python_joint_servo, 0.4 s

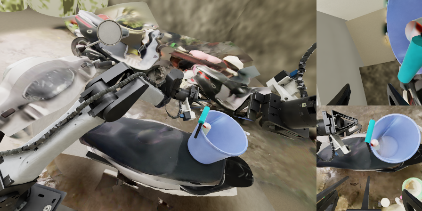R joints -14 78 99 -83 -7 -11, 281 -278 1314, 48 1 -88, -2 -100 -2, 93. L joints -33 149 110 45 56 101, 467 -233 1173, 2 -100 6, 28 -5 -96, 58. Camera 9 5 1504, 70 -8 -70, 20 -93 32
right.servo_j([-0.241, 1.357, 1.722, -1.448, -0.124, -0.188])
right.gripper.move(0.093)
left.servo_j([-0.569, 2.597, 1.927, 0.784, 0.978, 1.760])
left.gripper.move(0.058)

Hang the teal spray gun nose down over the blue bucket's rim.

finish()
